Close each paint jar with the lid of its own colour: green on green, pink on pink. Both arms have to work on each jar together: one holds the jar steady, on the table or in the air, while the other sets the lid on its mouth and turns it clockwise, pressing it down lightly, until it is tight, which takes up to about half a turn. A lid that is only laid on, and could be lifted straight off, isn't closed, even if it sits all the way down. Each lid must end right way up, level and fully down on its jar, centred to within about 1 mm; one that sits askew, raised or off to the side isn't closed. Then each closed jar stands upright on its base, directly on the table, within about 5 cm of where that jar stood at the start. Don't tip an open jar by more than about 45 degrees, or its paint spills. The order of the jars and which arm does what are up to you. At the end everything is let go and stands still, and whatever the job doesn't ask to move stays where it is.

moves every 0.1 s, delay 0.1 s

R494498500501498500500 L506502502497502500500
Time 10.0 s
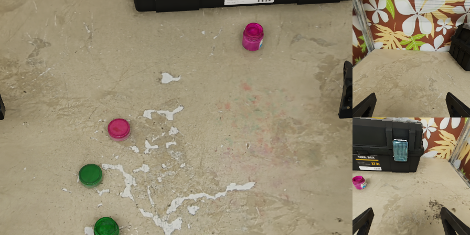C557 R570653373499524597600493502096 L424645369492514599600497508095

R489497500501496500500 L512505504494504501500
R474493500503492501495 L527507505486510502500
R462488499505488502495 L539506506481514504500
R447482495507483504488 L551505490471520506494
R439475493510480505488 L557512472462524509494
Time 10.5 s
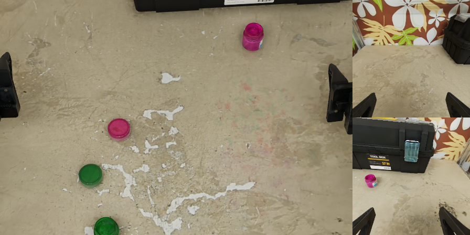C557 R557652371485523596598494516084 L438643371507530595600500493091

R434470488511477507488 L550515444455526513488
R433468484512477508488 L540519424452526516488
R442469482511480509488 L534530412448527520488
R450471482510482508488 L534536407447529524488
R465475485508487507491 L538547413448531528488
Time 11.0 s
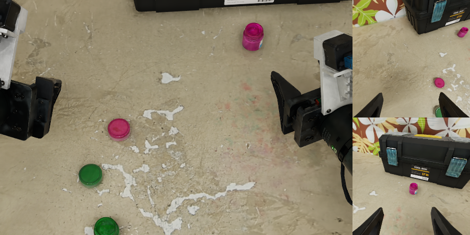C557 R533645364458513590590497543063 L460643349528573563590503456069

R473478487507490507495 L539554420451531531488
R480481490506492506500 L532550429458528532488
R484484492505494505500 L525538436465525529489
R488486494504495504500 L514522450475519523494
R490487494504496504500 L508514460481515518500
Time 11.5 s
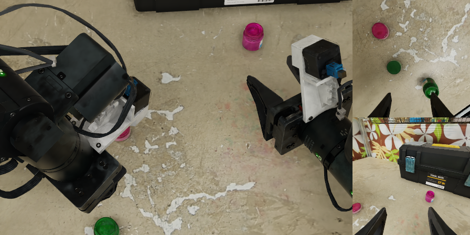C557 R527642361450509586587499550060 L476659327512598515569503427052

R493488496504497504500 L501508470486511514500
R495488497503498504500 L499505476489508511500
R496490498503498504500 L498502483492506509500
R496491498502498503500 L497501486494504507500
R497491498502498503500 L497499490495503505500
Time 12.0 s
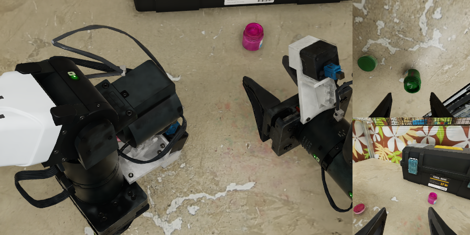C557 R526641361449507586586499551060 L478662320502600503561502420052

R497492498502499503500 L496499492496502504500
R497493498502499502500 L497498494497501503500
R498495499 L497498495497501502500
R500496500 L497498495498501502500
R500497500 L497498495498501502500
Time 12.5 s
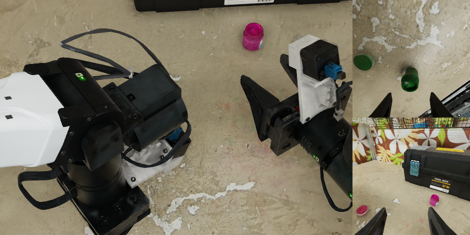C557 R526640360448505585585500552060 L478662319500600502560501420052

R500498500 L497498496498501502500
L498499497
hold
hold
hold
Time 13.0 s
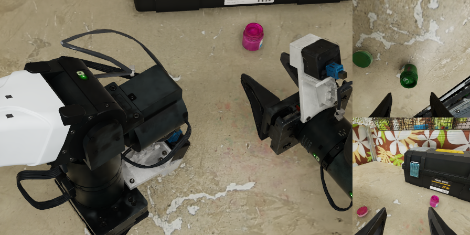C557 R526639360448505585585500552060 L477662318499600500559501420052

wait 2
L500503501
L500506502
L500512503
L499516504
L498518503
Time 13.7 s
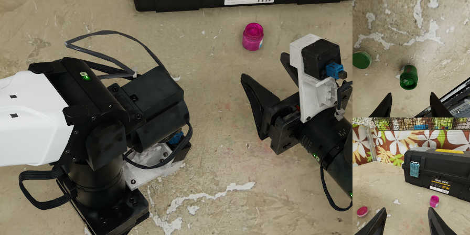C557 R526639360448505585585500552060 L478664318499600500559501419052

L498518502
L499515502
L499513502
L499510502
L498509502
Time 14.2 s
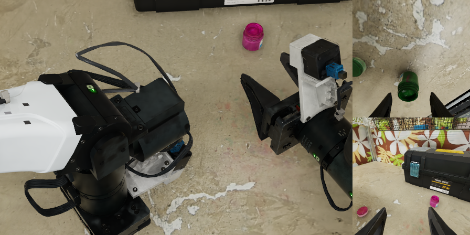C557 R526639360448505585585500552060 L478668318499600500558501419052

L498507502
L497506501
L496505501
L496505500
L496505500
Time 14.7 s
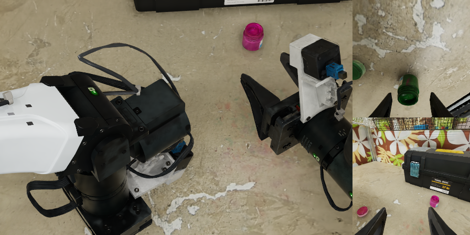C557 R526639360448505585585500552060 L478669319499600500558501419052

L496504500
L498502501
hold
hold
hold
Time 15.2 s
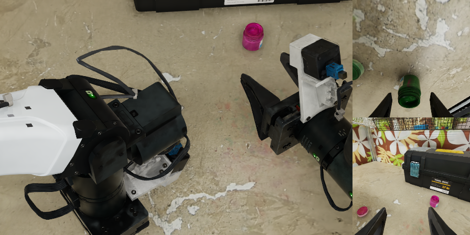C557 R526639360448505585585500552060 L477670319499600500559501419052

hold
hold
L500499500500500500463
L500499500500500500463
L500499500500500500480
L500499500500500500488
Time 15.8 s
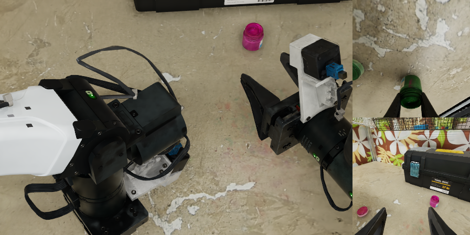C557 R526639360448505585585500552060 L477670319499600500559501419028

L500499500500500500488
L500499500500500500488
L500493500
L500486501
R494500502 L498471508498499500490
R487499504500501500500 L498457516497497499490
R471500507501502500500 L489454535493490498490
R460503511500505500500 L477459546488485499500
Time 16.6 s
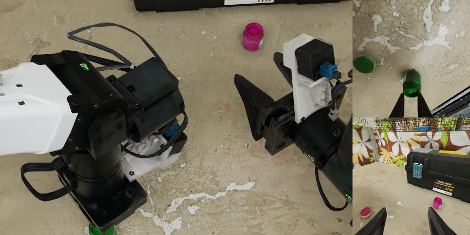C557 R518639360445504584584500555060 L476658328502600498566497425015

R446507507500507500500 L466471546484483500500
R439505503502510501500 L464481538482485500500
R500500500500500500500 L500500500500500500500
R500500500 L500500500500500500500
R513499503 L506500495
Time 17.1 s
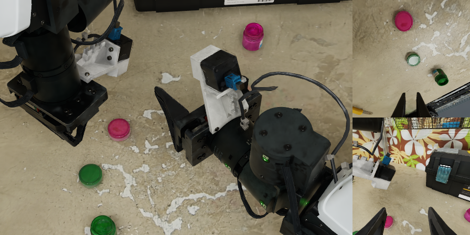C557 R507640360447505584585499553060 L468655338502599488575491434015

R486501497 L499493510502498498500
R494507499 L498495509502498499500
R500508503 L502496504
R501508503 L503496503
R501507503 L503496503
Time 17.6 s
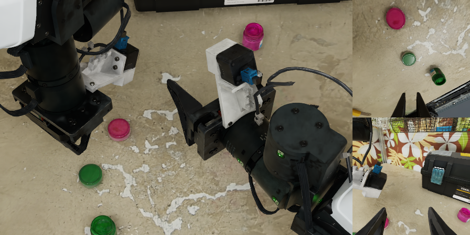C557 R502639358444504582582499557060 L467654340504599489577490437015

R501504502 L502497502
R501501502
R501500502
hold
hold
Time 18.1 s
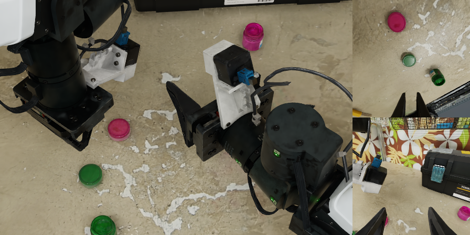C557 R502640358444505583583499556060 L468653341504599490577491437015

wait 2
R497497495500497500500
R493494490500495500500
R485487476501489501500
R477478463501484502500
R471471444501477502500 L503502496501501501500
R470472431500473500500 L505504491501503501500
R475478422499470498500 L511509478502506502515
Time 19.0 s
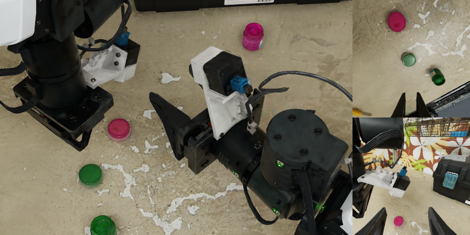C557 R495630345430501571571500570060 L468653340503600491576491435015

R479485419498469496500 L514514468504508502515
R488495424497471494500 L514516461506509502528
R493501430497473493500 L514513462508508500520
R497508444497478493500 L511510472508506499512
R500511455498482493500 L508509480507503498500
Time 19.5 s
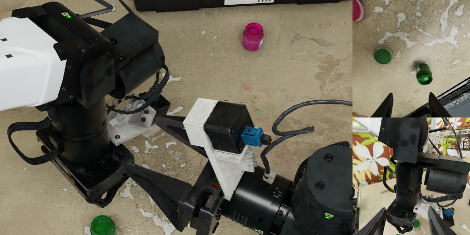C557 R490619317410499543543501590060 L474659324497600493564496424050

R501514467498486494500 L505507488506501498500
R502512473498489495500 L502506491506500498500
R502509479499492496500 L502503494505500498500
R502507482499493498500 L502502495504501498500
R502506488500495498500 L501501498503500498500
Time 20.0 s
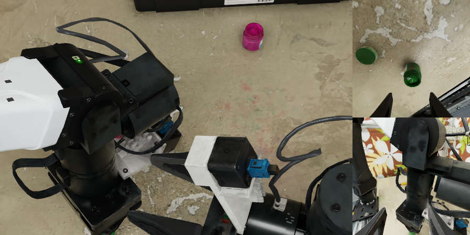C557 R490621309406503533533500594060 L475662320497600497562500421050

R502506491500496499500 L499501499
R501505492500496499500
R502504492500497500500
R502503492500497500500
R502503493
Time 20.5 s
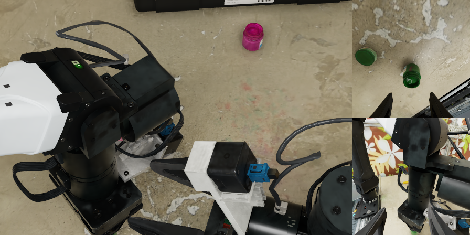C557 R490622308405505531531500595060 L475662320498600499562500421050

R501501494
R500501496
R500500498
hold
hold
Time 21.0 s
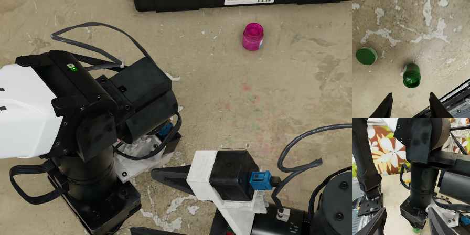C557 R490622306404505529529500596060 L475662320499600500562500422050

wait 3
L500503499
L501507499
L501511500
L502515501
L503516502
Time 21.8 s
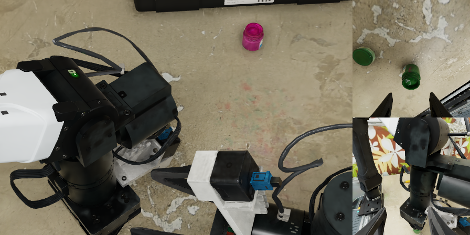C557 R490622306404505529529500596060 L475664319499600500562500421050

L503517502
L503515502
L502514501
L501512501
L501511500
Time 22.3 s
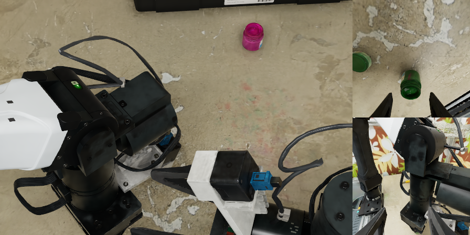C557 R490622306404505529529500596060 L476667320500600501562500421050

L500509500
L500508500
L500507500
L499507500
L499507499
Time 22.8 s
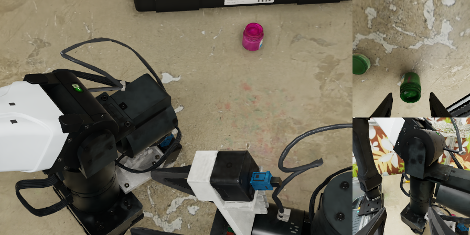C557 R490622306404505529529500596060 L476668320500600501562500421050

L499505500
L500503500
hold
hold
hold
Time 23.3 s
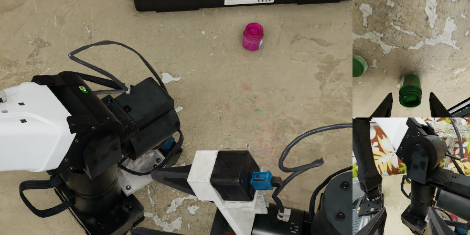C557 R490622306404504529529500596060 L476670320499600500562500422050

hold
L500499500500500500464
L500499500500500500464
L500499500500500500481
L500499500500500500489
L500499500500500500489
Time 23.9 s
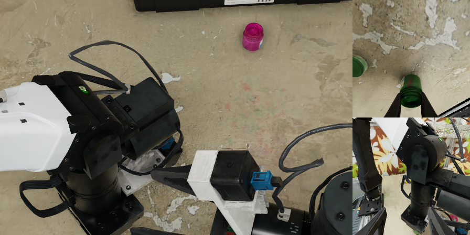C557 R490622306404504529529500596060 L476670320499600500562500422027

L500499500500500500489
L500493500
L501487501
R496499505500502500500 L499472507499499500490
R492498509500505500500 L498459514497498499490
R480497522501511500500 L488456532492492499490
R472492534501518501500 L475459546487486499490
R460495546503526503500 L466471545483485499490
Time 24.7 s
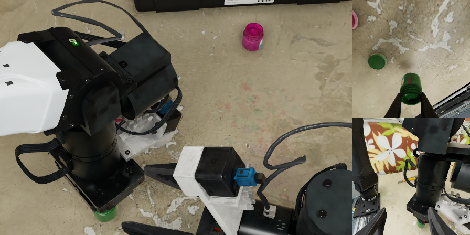C557 R485625311407508536536500593060 L474656331501600498570497429016

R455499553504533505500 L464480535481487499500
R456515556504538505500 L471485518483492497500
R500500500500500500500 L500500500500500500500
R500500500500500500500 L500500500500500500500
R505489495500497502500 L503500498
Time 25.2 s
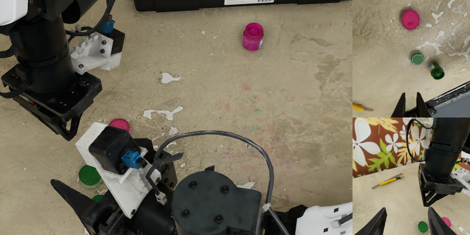C557 R475629321416509554554498584060 L466654341501599486578491439016

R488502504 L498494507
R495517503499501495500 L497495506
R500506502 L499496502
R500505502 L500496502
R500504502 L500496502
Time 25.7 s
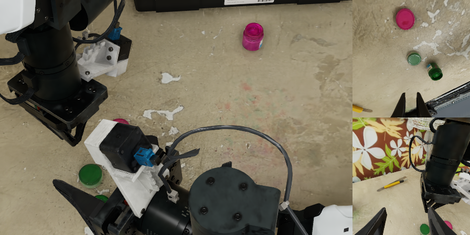C557 R472629321416508554554498584060 L465653343502599487579490440016

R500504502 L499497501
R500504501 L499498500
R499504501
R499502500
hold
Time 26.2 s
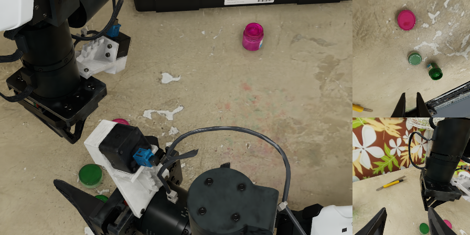C557 R472630322417509555555498584060 L465653343502599487580490440016

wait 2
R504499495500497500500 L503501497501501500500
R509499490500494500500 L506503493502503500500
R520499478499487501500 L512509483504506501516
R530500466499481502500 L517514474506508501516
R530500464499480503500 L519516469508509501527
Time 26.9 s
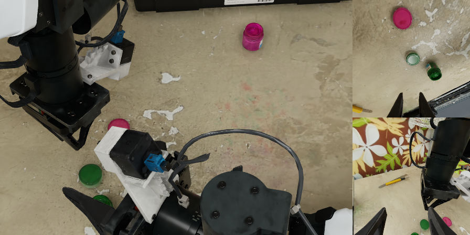C557 R477630318413509549549498587060 L467656338500599487577491436031

R524502466500481503500 L519515473510507500519
R516504472500484502500 L514512481510505499512
R512504477500487502500 L511511487509503499500
R509500483500490502500 L508508492508502499500
R507497486500492503500 L506506494507501499500
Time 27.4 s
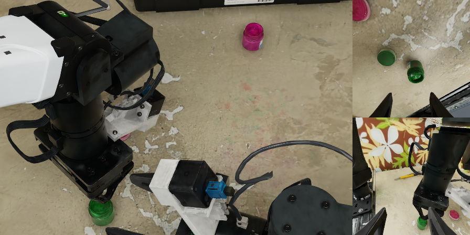C557 R485632309406508534534500594060 L473660328499600493570496429051

R505497491500494503500 L505504496506501499500
R504498493500496502500 L503503497506501499500
R503498495500497502500 L502502498505501499500
R503498495500498502500 L500502499504500500500
R503498496 L500501500503500500500
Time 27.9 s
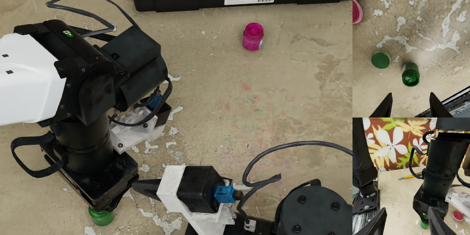C557 R485632308405508531531500595060 L474661327499600496569498428051

R503498496
R503497497
R501496497
R501497498
hold
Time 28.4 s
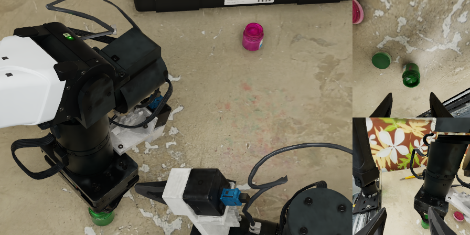C557 R486631307405506529530500596060 L474662327499600498569499427051

hold
hold
hold
hold
L500504499
L501508500
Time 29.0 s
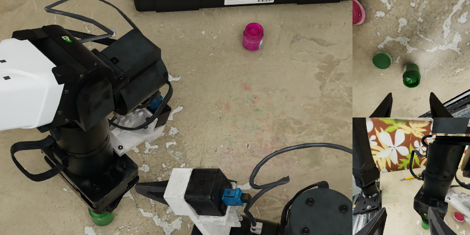C557 R486631307405506529529501596060 L474662327499600499569500428051

L501515500
L502520501
L502522501
L503523502
L503521502
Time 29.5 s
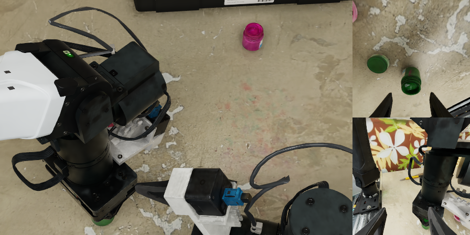C557 R486631307405506529529501596060 L474667327500600500569500428051

L502518502
L502514501
L501512501
L501511500
L500510499
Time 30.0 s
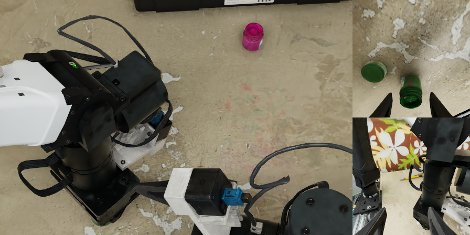C557 R486631307405506529529501596060 L475670327501600501569500428051

L499509499
L499508499
L498507499
L498507499
L499506499
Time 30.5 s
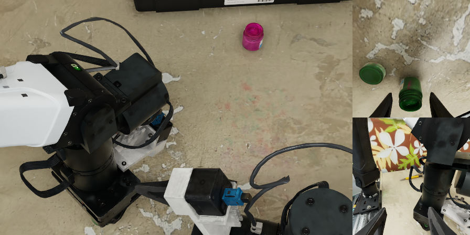C557 R486631307405506529529501596060 L474671327500600500569500428051

L499503500
hold
hold
hold
L501500500501500500463
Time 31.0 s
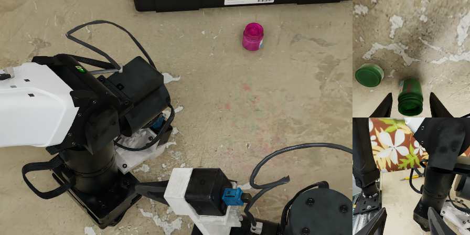C557 R486631307405506529529501596060 L474672327499600499569500428051

L501500500501500500463
L500500500501500500480
L500500500500500500483
L500500499500500500483
L500500499500500500483
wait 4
L500493500
L500487500500502500490
R495499506501503500500 L494472501499506500490
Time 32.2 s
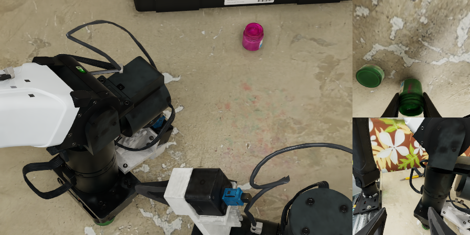C557 R486631307405506529529501596060 L474672327499600499569500428032

R491498511501505500500 L488456503498509500490
R480498525501513500500 L471444509494511497490
R470492538502520502500 L453441511490511496490
R460496552504531504500 L454453519486515494490
R455502560505539506500 L468465524483521492490
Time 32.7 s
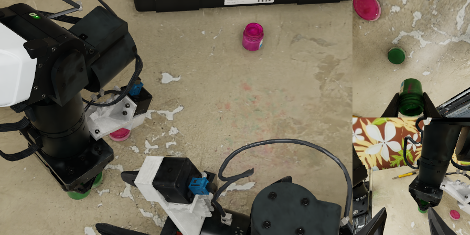C557 R477635316411510543544499590060 L462656333501600494565495424032

R460520560505546506500 L490479524485524491490
R470530559506551507500 L500492520487523491490
R485535550506547507500 L503497510490518492490
R495536543505543507500 L503496507492513493490
R502521537504531507500 L502494506494508494490
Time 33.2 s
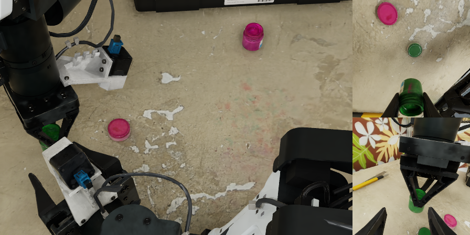C557 R461653336444507583582495556060 L460653343505598481547481414032

R501508532503521506500 L502494505495504495490
R502498526502512504500 L501495501496502495490
R500497522502507503500 L501495499497501496490
R500502516501504500500 L501495498497501496490
R498506511 L501495498497501497490
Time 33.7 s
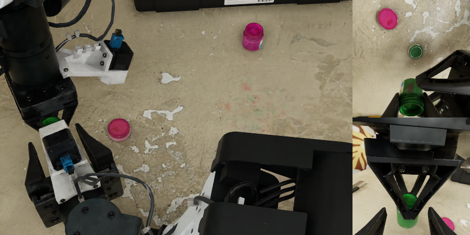C557 R460653345458502591591499542060 L460653345506598479544479413032

R497507506 L501495498497501497490
R497508504 L501495499498501497490
R497509502 L501496499498500497490
R498509502 L501497500
R498509502 L501498500
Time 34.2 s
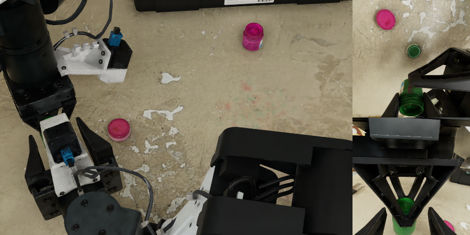C557 R460652346459501591591500541060 L460652344509597477543476413032

R497509502
R498507502
R499503501
hold
hold
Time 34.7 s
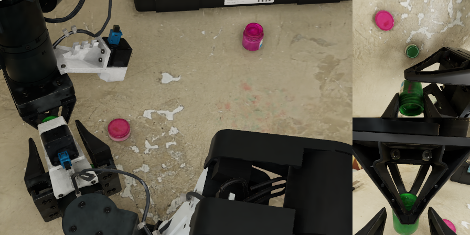C557 R459654346459502591591498541060 L460651344510597477542475413032

hold
R500500500500500500494
R500501500500500500494
R500501500500500500488
R500501500500500500488
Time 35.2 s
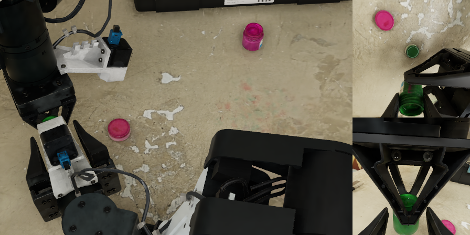C557 R459654346459502591591498541050 L460651344510597477542475413032

R500500500500500500488
R500500500500500500488
R500500500500500500488
R500500500500500500488
R501500501500501500488
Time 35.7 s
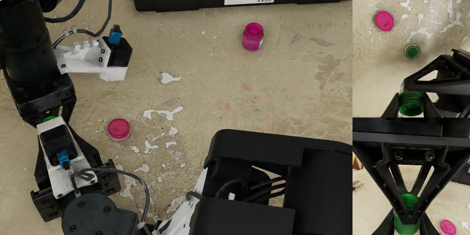C557 R459654346459502591591498541033 L460651344510597477542475413032

R501500500500501500494
R501500501500501500494
R501500501500501500494
R501500501500501500504
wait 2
L500501500500500501515
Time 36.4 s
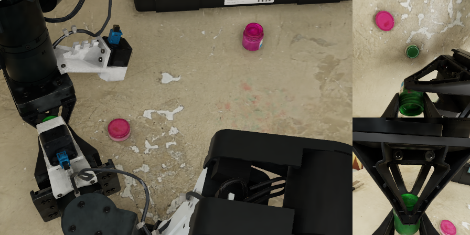C557 R459654346459502591591498541033 L460651345510597477542475413032

L500501500500500501515
L500500500500500501512
hold
hold
R498499499
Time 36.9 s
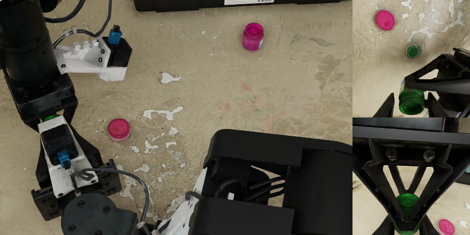C557 R459655346460502592592497540033 L460652345509597477543475413046

L500496500
L499491501
L499485502
L498482502
L497481502500500499500
L496482501501498499500
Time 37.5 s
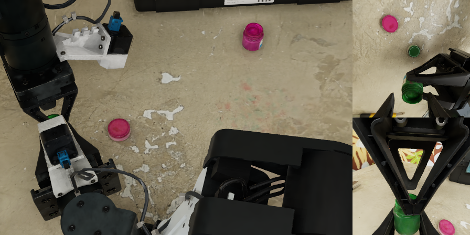C557 R459654346460502592592497540033 L460645347510597479543477413046

R500496496500496500500 L499475506504489500500
R501491492500493500500 L504466511506481501500
R504481482500484500500 L524476517508465507500
R508467472500478502500 L540493517507453512500
R513453458500469504500 L537526504502440514500
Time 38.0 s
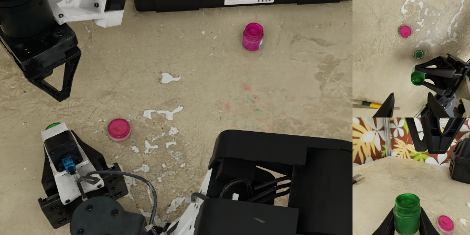C557 R462655343451506587587494550033 L466636353510599491565487425046

R515447447500463506500 L525549495500431513500
R518458445499463505500 L506555489501424510506
R516469446499465504500 L499552491506421508506
R513482455499472503500 L500539494511428505500
R511490463499478502500 L503528496514436502500
